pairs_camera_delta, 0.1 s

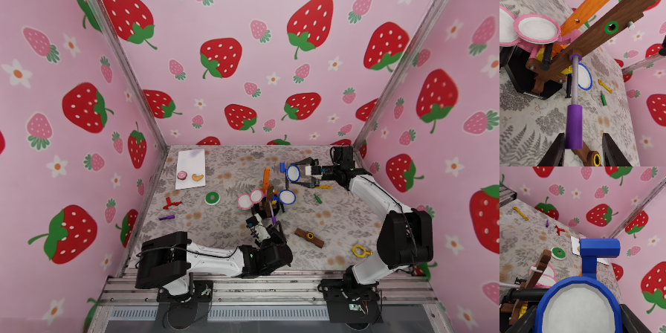R 174 27 785, -97 2 24, 1 -99 12, 69. L 97 229 776, 31 -46 83, 67 -51 -54, 35. Camera 886, -1 -63 -78

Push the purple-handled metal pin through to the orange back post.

R: position x=+18 y=+24 z=+26 rotation rx=-1.7 ry=-3.9 rz=-0.8 grip=-41 | L: position x=-9 y=+4 z=+3 rotation rx=+1.0 ry=-3.2 rz=-0.8 grip=+1
